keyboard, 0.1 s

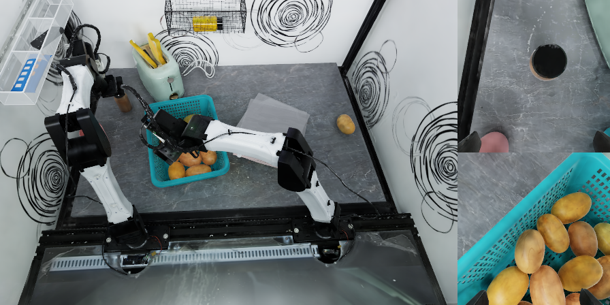R -186 735 448, -43 80 42, 55 -13 82, 78. L -431 733 655, -11 91 41, 97 0 26, 91. Camera 901, 1 87 49, 100 -1 0

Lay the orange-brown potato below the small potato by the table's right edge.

R> r1
